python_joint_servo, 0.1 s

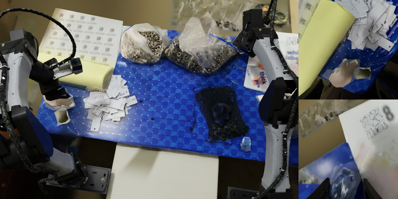R joints 10 151 134 -46 16 38, 608 -255 27, 46 -20 -86, -51 -86 -7, 54. L joints 26 93 76 -72 15 86, 280 400 142, 13 -22 -97, -87 -50 0, 85. Camera -15 56 900, 35 6 -93, 14 -99 -1
right.servo_j([0.172, 2.644, 2.341, -0.808, 0.280, 0.659])
right.gripper.move(0.054)
left.servo_j([0.462, 1.627, 1.328, -1.253, 0.259, 1.503])
left.gripper.move(0.085)

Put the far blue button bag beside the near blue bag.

right.servo_j([0.175, 2.639, 2.296, -0.759, 0.254, 0.646])
right.gripper.move(0.055)
